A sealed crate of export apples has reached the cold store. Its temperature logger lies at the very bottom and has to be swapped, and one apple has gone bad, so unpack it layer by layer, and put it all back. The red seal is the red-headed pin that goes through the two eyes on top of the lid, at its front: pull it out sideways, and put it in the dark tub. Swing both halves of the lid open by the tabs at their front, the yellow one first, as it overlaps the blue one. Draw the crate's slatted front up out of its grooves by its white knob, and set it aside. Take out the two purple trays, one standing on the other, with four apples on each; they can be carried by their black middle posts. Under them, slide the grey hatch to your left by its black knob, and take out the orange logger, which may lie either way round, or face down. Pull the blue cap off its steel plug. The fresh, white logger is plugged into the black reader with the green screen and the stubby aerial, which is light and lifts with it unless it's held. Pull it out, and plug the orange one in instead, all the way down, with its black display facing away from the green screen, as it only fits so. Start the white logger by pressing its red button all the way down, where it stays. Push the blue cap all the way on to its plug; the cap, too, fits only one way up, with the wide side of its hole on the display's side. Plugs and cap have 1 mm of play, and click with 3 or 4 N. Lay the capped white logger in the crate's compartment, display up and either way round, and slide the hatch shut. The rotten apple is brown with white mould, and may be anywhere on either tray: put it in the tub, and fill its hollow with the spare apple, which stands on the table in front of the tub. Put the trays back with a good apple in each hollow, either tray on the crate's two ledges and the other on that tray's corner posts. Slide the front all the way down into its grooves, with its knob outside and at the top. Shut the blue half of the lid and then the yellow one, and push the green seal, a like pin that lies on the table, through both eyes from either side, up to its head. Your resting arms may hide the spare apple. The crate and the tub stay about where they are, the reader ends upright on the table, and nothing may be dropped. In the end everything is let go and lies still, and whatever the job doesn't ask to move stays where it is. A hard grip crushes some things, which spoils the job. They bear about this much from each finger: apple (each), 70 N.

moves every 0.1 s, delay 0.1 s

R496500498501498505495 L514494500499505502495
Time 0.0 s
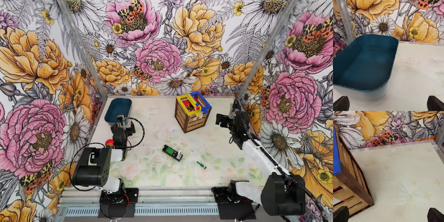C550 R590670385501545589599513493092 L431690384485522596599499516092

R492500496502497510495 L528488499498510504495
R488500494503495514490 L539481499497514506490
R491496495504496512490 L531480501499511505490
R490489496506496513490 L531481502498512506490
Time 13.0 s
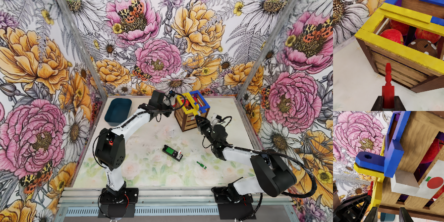C550 R546671383457506590532594509022 L506669398554560559574501433014

R498466505514502484495 L459506504498494500500
R497466504514502484500 L459507503498495501500
R496467503513502484500 L461507503499497502500
R497469503512502488500 L473503500
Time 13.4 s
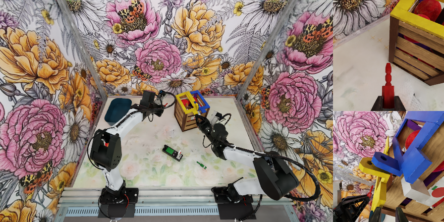C550 R546668383458506591545588515018 L493672401548562562579499439014

R495470502512501488500 L472504500499499502500
R493469501512500487500 L470506501499498502500
R492468501513500486500 L464509503498496502500
R492470501511500489500 L470508501498497502500
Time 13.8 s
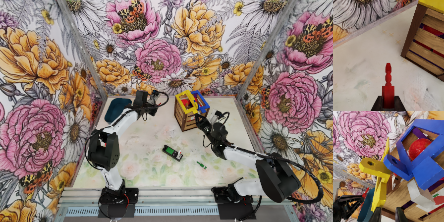C550 R546665383461506592557580520018 L482674404545564563582500443014

R491471500511499488500 L472508502498497502500
R490472499511499487500 L472510503498497502500
R489472498512499486500 L466514505497495502500
R489474498511498489500 L471514503496496502500
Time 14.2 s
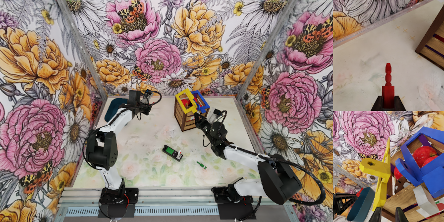C550 R544662382462505592569568525018 L470676407539564566586501449014

R489476498510498488500 L471518505496495501500
R489477497510498487500 L472522507495494501500
R487477497511498485500 L467526510494493501500
R489479497509498488500 L473525509494494501500
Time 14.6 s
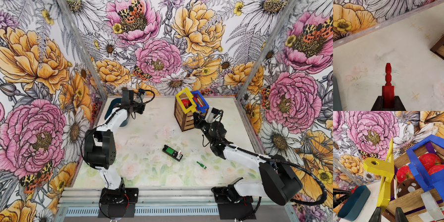C550 R541661382461504592577557530018 L459678410533566568590500456014

R490479497509499488500 L472522511495493501500
R490478497510499488500 L471517513496492501500
R488476496511499487500 L465516517497490501500
R491477497510499490500 L470512516498491501500
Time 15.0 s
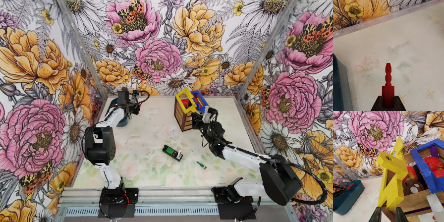C550 R539661381461506592583546533018 L450684412528569567593499463014

R491477496511499489500 L469512517498490501500
R490478496511500488500 L468512518497490501500
R488478495512499486500 L463513521497488501500
R490478497510499490500 L468513516497489501500
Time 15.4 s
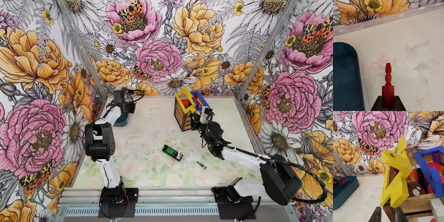C550 R536660380460505592587532536018 L440687417521570568596499471014

R493480498510500489500 L468515513496489500500
R493482499510501488500 L468516514496489500500
R490483497510501486500 L463517518496488500500
R492484498509501490500 L468516513496489500500
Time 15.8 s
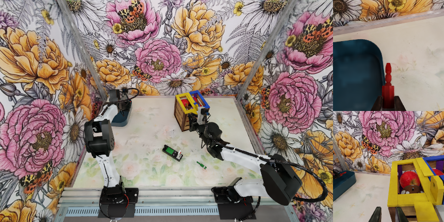C550 R534659378459504591590518540018 L429690422514571569598499481014

R493486499509501489500 L468519511495489500500
R493489500509501487500 L468520512495489500500
R490490499510501485500 L463522515495487500500
R491488500509501490500 L471520509494490500500
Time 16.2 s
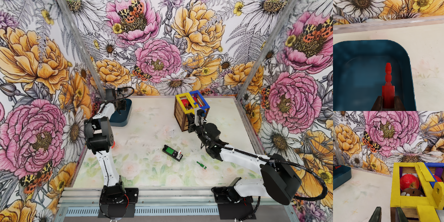C550 R531659377459505591591501541018 L417694428505571570600500493014

R494486500508501493500 L480531504494492500500
R497483500507501496500 L489540502495494500500
R498482499507501498500 L493541502496496500500
R500482494506500500500 L496550501496497499500
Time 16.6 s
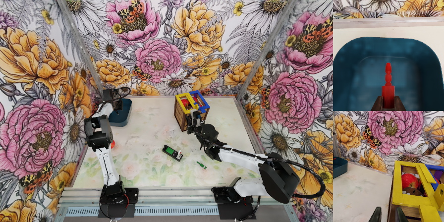C550 R530660376460506591591491541018 L411701429501573569600500499014

R502482490505500502500 L499555499496498499500
R504482487504500503500 L499553499497498500500
R508485482504500502500 L499539499498498500500
R511489480504501501500 L499523500
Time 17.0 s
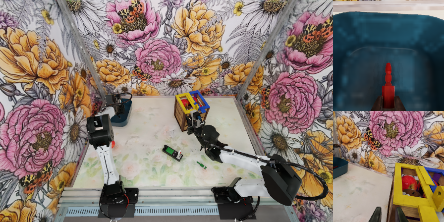C550 R531657373459503591591490541018 L411714429501575566600499499014

R516496487505501493519 L498511501
R519499495508501486519 L498509500
R521501503510501480510 L499511498498498500500
R522502507511500477500 L500512497497498499500
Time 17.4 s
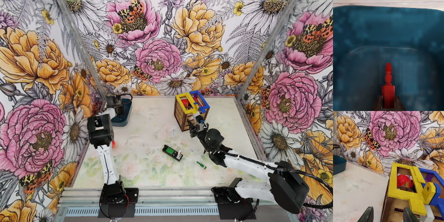C550 R535658370461502592590481539036 L411714430500573568600500500014

R520499507513498476500 L500513496497499499500
R519497506514497475500 L501511496497499499500
R518495505515496475500 L501506497
R516493505516496475500
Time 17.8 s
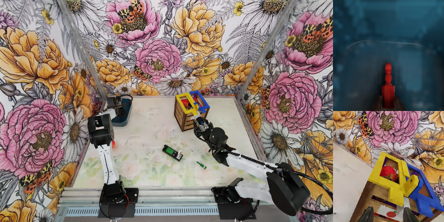C550 R544664375463506593581453535036 L411717429500575566600499501014

R516491505517496475500
R516492505517495475500
R516494506516496475500
R515496506516496474500
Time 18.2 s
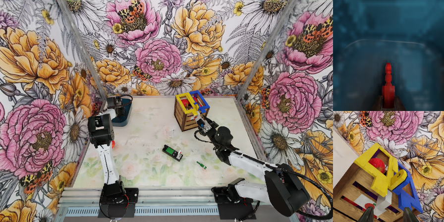C550 R551665377464505593568433530036 L411717429500575566600499502014

R514498506515495474500
R515500507515496473500
R508496504512496481500
R506496503511496482500
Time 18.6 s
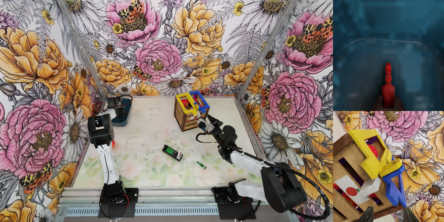C550 R557667380464504593547415522036 L411717429500575566600499502014

R506495503511496484500 L500498501
R510497504511497484500 L500498501
R506497502508497489500 L500498501
R503496501507497490500 L500498501
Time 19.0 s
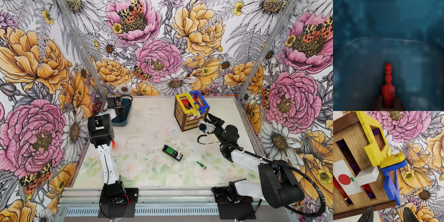C550 R561669382463504593531406516036 L411718429500575566600499502014

R503494501507497491500 L500498501
R505495502507498491500 L500498501
R506496503507498491500 L500498501
R505497503507498491500 L500498501
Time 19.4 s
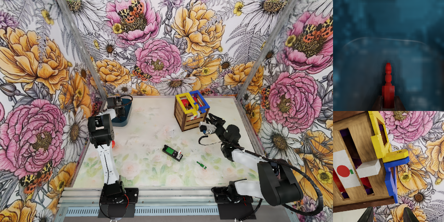C550 R563669382462503592522403513036 L411718429500575566600499502014

R504496503507498492500 L500498501
R502495501506498495500 L500498501
R500493500504498498500 L500498501
R499493499504499499500 L500498501
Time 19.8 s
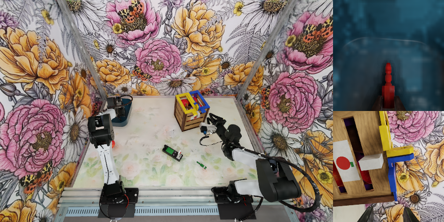C550 R564670383461503592516402510036 L411718429500575566600499502014

R499494499503499500500 L499498501
R500494499 L499498501
R500494499 L500498501
R500495500 L500498501
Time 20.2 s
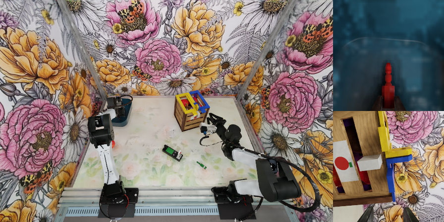C550 R564669383461502592515401508036 L411718429500575566600499502014

R500496500 L500498501
R500497500 L500498501
L500498501
L500498501
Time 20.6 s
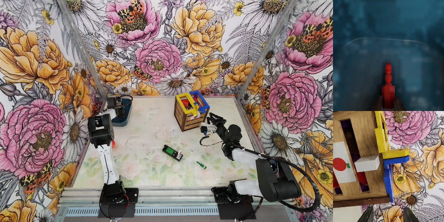C550 R564668383460501592515401507036 L411717429500575566600499502014

L500498501
L500498501
L500498501
L500498501
L500498501
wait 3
R499499499497499508500 L500499501500500500523
R497499498493498515500 L500499500500500500523
R496499497490498521500 L500499500500500500514
R495499496489497524500 L500502499
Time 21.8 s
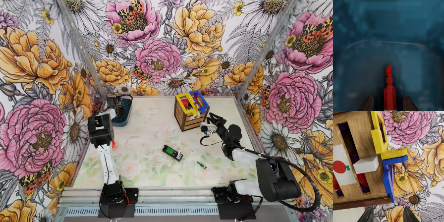C550 R564668383460501591522403510036 L411717429500575566600499502036

R494500496489497524500 L500490488
R493502496489497522500 L500479478
R494503496490497521500 L502469469
R494503496490497520500 L501461465
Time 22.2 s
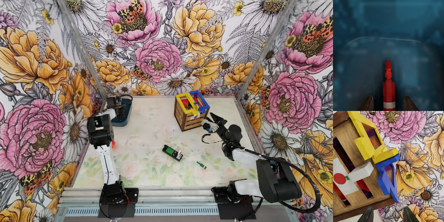C550 R563667383459500591542411519036 L411715426500575566600499502036

R494502495490497519500 L500461464
R493502495491497519500 L501468462499502500500
R493502494491497519500 L505478458497503500500
R492503494491497519500 L508483455496505500500
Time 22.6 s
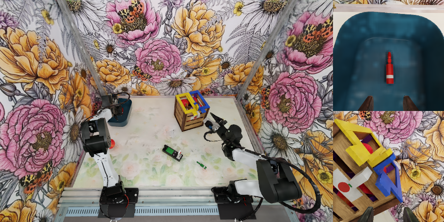C550 R563667382458500591557422526036 L411700417498573569600500503036

R492502494491497519500 L510486454496506499500
R492500495492497519500 L512486454496507499500
R493500495492497519500 L513487453497507500500
R493500495492497519500 L515489452497508500500
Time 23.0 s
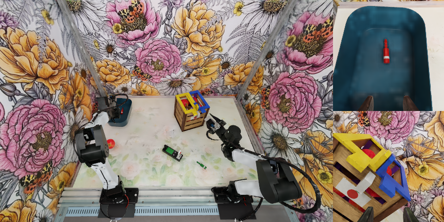C550 R562667381456500590569435533036 L413692405501573568600500499036

R493501494492496519500 L515491451497508500500
R492501494492496519500 L515491452497508499500
R492501494492496519500 L515492452496508499500
R492501495491496519500 L516492452496509499500
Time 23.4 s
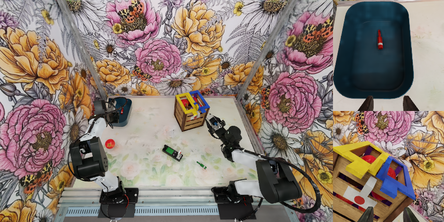C550 R561667380455498589579453539036 L417684391504573569600500493036

R492502495491497518500 L516493451496509499500
R492503495491497518500 L517495450495509499500
R492503495491497518500 L517496450495509499500
R494502496492497519500 L518497450495509499500
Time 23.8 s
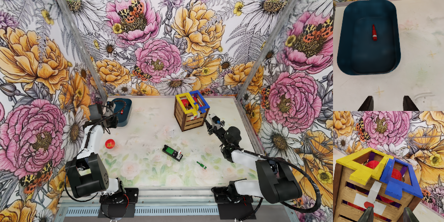C550 R559667380453497588585470544036 L420677378508572569599502487036

R495502496492498519500 L518498450494509498500
R494503496492498519500 L518498449494509498500
R494504496491497518500 L518499451494509498500
R495505497492498517500 L518502454494509498500
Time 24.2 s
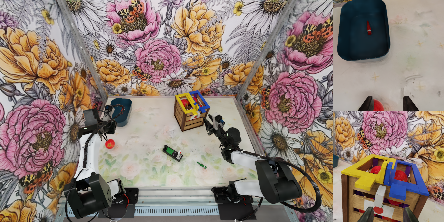C550 R558666379452494588587486547036 L423671366510571569598503483036

R496505498493498514500 L517506462493508497500
R495506498492498517500 L513511474493506497500
R495505497491498520500 L510515484493505497500
R495504496490498524500 L507514491495503497500
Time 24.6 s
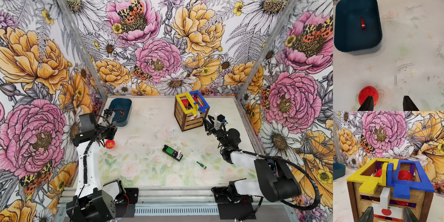C550 R558665378451492587587502549036 L426669357513573568598503478036

R496502496490498526500 L505512493496503497500
R497501496490498528500 L505511494497503497500
R497500496491499528500 L505511494497502498500
R498500496491499529500 L505510495497502498500
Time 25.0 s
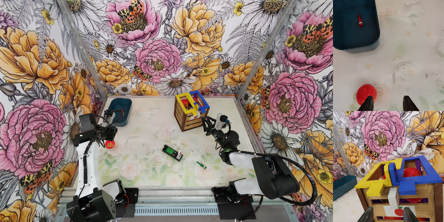C550 R556666377452488587581531550036 L427670356515574566597501477036

R498498496491499529500 L503506497
R499498497491500528500 L502501499
R499499497490500528500
R498501499488500527500
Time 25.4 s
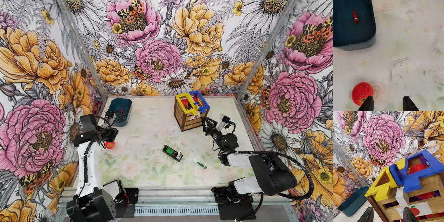C550 R556664376454483587571552548036 L428672355517575564597499475036

R498504500487500526500
R497505501485500525500
R496506501484500524500
R495507503481500523500
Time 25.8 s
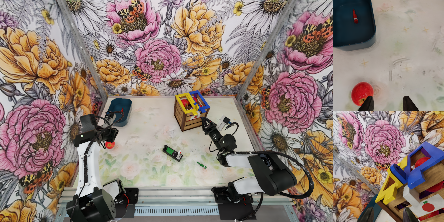C550 R554664375458483589552576540036 L428672355517575564597499475036

R495506504480500522500
R494506505479500522500
R493507506479499521500
R492511506477499520500
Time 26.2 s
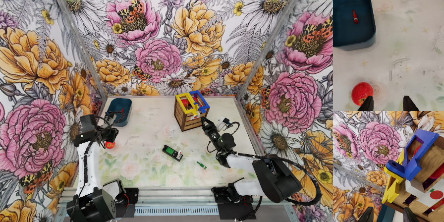C550 R553665376459489591533591526036 L428672355517575564597499475036

R492512506477499520500
R493509505483499514500
R496508503489500508500
R497506502493500503500
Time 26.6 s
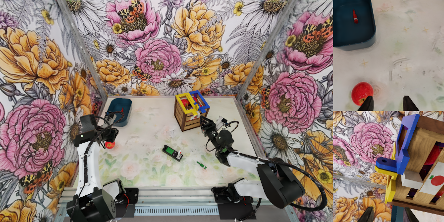C550 R551667377459498591517598510036 L428672355517575564597499475036

R498502501496500501500
R497499501
R497496501
R498496501
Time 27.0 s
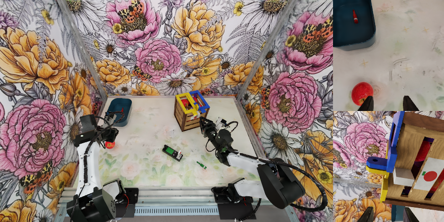C550 R551669377459501591516598506036 L428672355517575564597499475036

R499497500
hold
hold
hold
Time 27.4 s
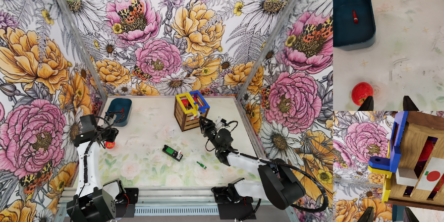C550 R551668377459501591516599506036 L428672355517575564597499475036

hold
R493499507501503500500
R485499513501505500500
R481500520500506500500
R484502523500508500500
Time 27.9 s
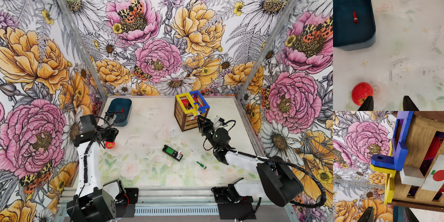C550 R547667379460501592516598506036 L428672355517575564597499475036

R492500524501507500500
R495500523502505500500
R499499515503503496500
R501497508504502493500
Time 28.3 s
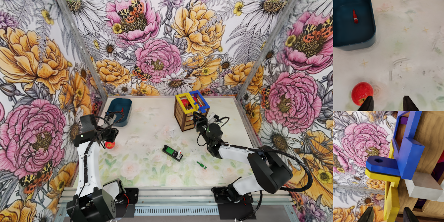C550 R542667386465501594517598505036 L428672355517575564597499475036

R501494503506502485495
R500490502508501479495
R498487501509501475490
R497485498509501473490
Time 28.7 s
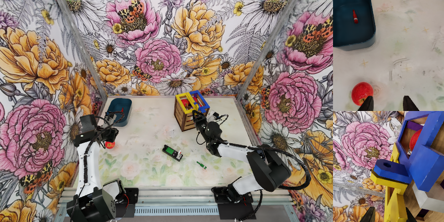C550 R542665387466501594532594510028 L428672355517575564597499475036

R494483497510501472490
R493484496511500471494
R492487496511500471500
R491489496510500470500
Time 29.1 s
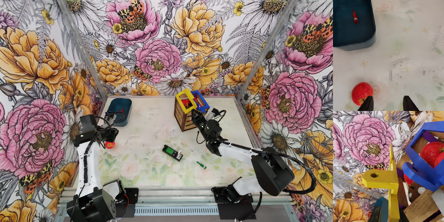C550 R540660386466501594551584518019 L428672355517575564597499475036

R490489496510500470500
R489489495510500471500
R488491495510501471500
R488493495510501471500
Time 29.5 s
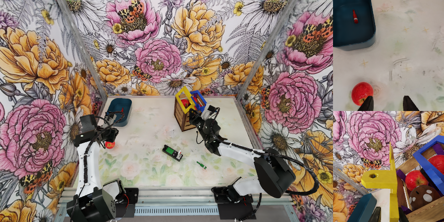C550 R536656385467501594574562525018 L428672355517575564597499475036

R487494495510501471500
R487495495510500471500
R487497495510500471500
R487499496510501471500
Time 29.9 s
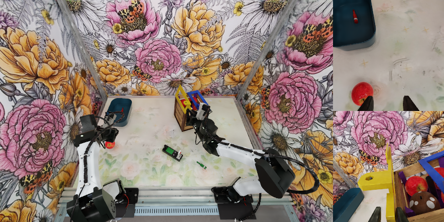C550 R532654383466501594586541531018 L428672355517575564597499475036

R487502497510501470500
R486505498510502470500
R487510499509502471500
R487513499508502471500
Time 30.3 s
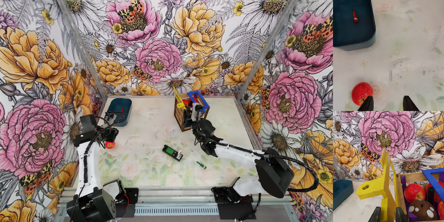C550 R527652381465500594593514534018 L428672355517575564597499475036

R493510499506502479500
R498505499505502487500
R504504493503502493500
R508504486502502496500
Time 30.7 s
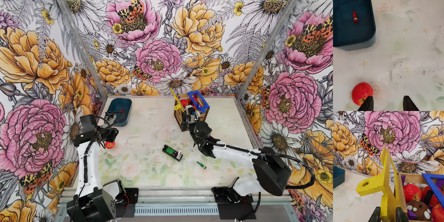C550 R524655379466501594594493534018 L428672355517575564597499475036

R511505481502501496500
R515505479502501495500
R519507489504501488518
R521511498506501482518
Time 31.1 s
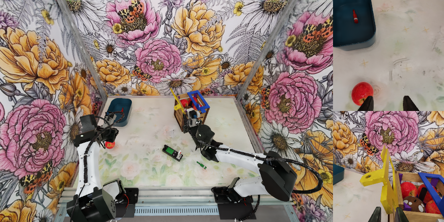C550 R527653373466500594594489534026 L428672355517575564597499475036

R523517505507501476510
R524518508508500473500
R523515506509499472500
R521510505510498473500
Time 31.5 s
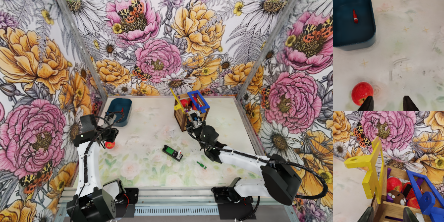C550 R535658376469502595589464530036 L428672355517575564597499475036

R520509504511497473500
R520509505511497473500
R519510504511497472500
R519509504511497472500
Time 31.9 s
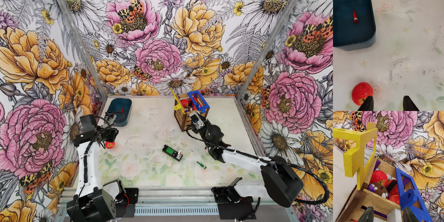C550 R542661379470502595576440525036 L428672355517575564597499475036

R519509504511496472500
R519509504511496472500
R519509503511496472500
R518510503511496472500
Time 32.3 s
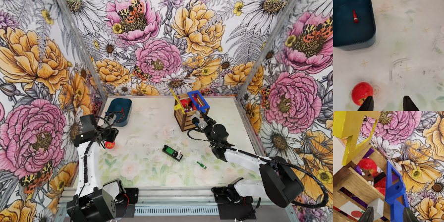C550 R548663381470502595559422520036 L428672355517575564597499475036

R516511503510496474500
R514511503508497476500
R510512502507497480500
R505514500504497485500
